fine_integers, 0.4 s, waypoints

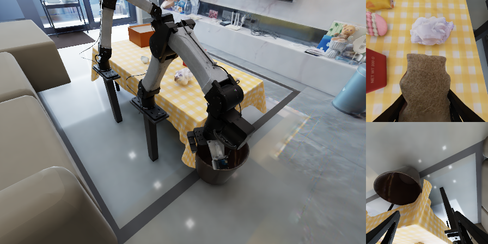R -4 -597 62, 7 13 -99, -87 49 0, 94. L 334 36 116, -3 -59 -81, -100 1 2, 62. Camera -350 -814 553, 52 51 -68, 74 -68 5
-387,-59727,6245,-15232,25919,1175,9424,33397,3577,11627,18422,-18546,5786,6236

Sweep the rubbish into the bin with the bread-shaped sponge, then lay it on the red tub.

-317,-59638,6272,-15343,25871,1149,9457,32939,1010,12227,17479,-18893,5871,4766
